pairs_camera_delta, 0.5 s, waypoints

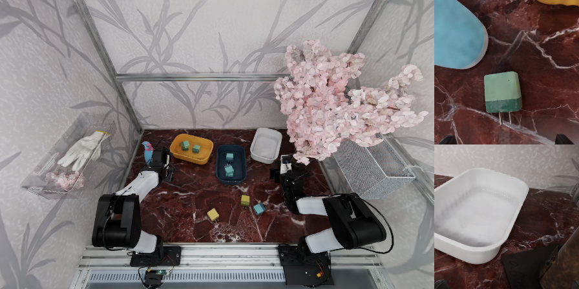R 331 108 900, 11 -55 83, 98 -8 -18, 93. L -283 144 910, -24 12 96, 95 22 21, 73. Camera 879, 0 -64 -77

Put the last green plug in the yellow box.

R: position x=+0 y=+0 z=+0 | L: position x=-16 y=-8 z=+51 rotation rx=+2.4 ry=+3.0 rz=+3.4 grip=-1
